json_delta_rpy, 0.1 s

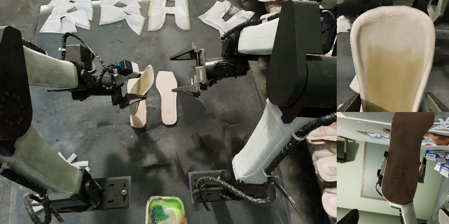R 314 -58 268, 4 97 -25, -99 0 -16, 93. L 307 48 211, 14 -90 -42, -99 -16 1, 75. Camera 46 -8 749, 30 -5 -95, -6 -100 3

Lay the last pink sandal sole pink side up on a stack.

{"right": {"grip": 1.00}, "left": {"position": {"x": 0.2, "y": -4.3, "z": 1.0}, "rotation": {"roll": -0.5, "pitch": -0.8, "yaw": -1.3}, "grip": 0.64}}
